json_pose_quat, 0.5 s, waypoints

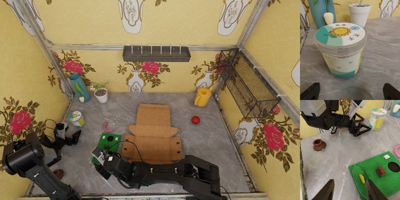R 172 211 140, 43 79 -44, 87 -49 -4, 45. L 392 451 40, 92 -28 -27, -29 -96 -1, 87. Camera -68 -16 845, 66 -2 -75, -2 -100 1
{"right": {"position": [0.172, 0.211, 0.140], "rotation": [0.280, -0.739, -0.417, -0.448], "gripper": 0.045}, "left": {"position": [0.392, 0.451, 0.040], "rotation": [0.086, 0.789, -0.121, 0.597], "gripper": 0.087}}

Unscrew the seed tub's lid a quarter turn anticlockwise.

{"right": {"position": [0.156, 0.145, 0.168], "rotation": [0.219, -0.804, -0.373, -0.407], "gripper": 0.066}, "left": {"position": [0.409, 0.463, 0.048], "rotation": [0.095, 0.745, -0.118, 0.649], "gripper": 0.088}}
